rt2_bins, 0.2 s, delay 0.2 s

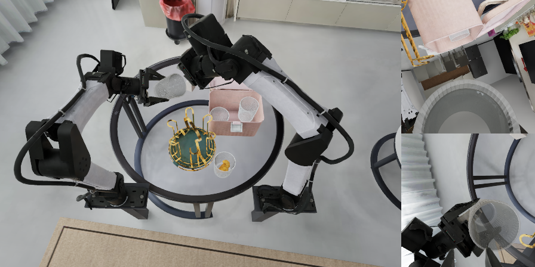R 293 65 361, 53 52 -66, -34 -58 -74, 27. L 318 139 245, 21 -92 -34, 93 8 37, 71. Camera -182 8 833, 49 0 -87, 2 -100 1

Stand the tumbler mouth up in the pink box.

0 130 132 121 128 128 128 179 128 128 128 127 129 128 173
